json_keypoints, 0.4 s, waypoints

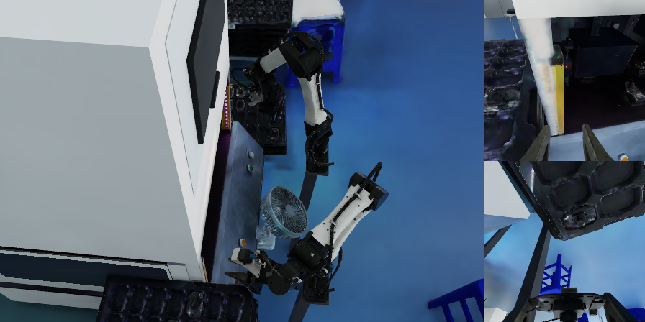R 165 -407 -24, -24 12 -96, -33 -94 -3, 69. L 255 324 238, 93 -17 -31, -17 -98 2, 33. Camera 186 736 1431, 5 -53 -85, -100 -10 0
{"right": {"points": [194.1, -420.9, 91.2, 179.9, -364.9, -23.0, 151.0, -448.8, -26.0]}, "left": {"points": [142.8, 344.3, 275.8, 250.4, 297.8, 238.9, 259.5, 349.9, 237.7]}}

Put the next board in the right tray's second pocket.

{"right": {"points": [199.3, -494.1, -8.5, 169.3, -452.9, -124.5, 170.7, -534.6, -125.1]}, "left": {"points": [186.6, 406.8, 281.7, 303.6, 386.9, 249.9, 300.5, 440.1, 249.7]}}
